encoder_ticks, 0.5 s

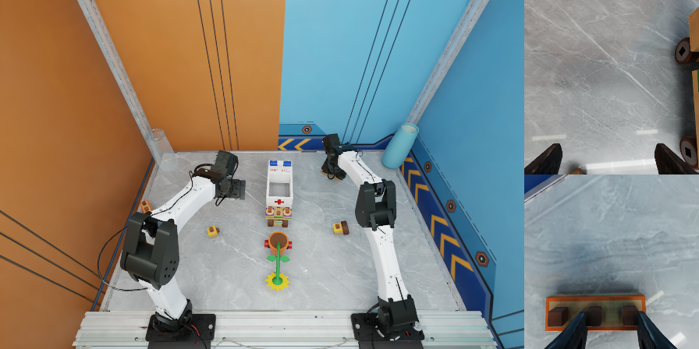R joints 9 151 136 -54 20 39, 590 -265 31, 41 -28 -87, -56 -83 1, 45. L joints -20 99 78 -39 -7 -14, 413 184 136, 51 -4 -86, -7 -100 1, 84. Camera -135 58 871, 65 1 -76, 0 -100 -1
2155,3761,3595,1439,2272,2495,45,1825,3173,2932,1603,1963,1894,84

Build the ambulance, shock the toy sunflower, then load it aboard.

2132,3615,3455,1352,2312,2678,0,1825,3173,2932,1603,1963,1894,84
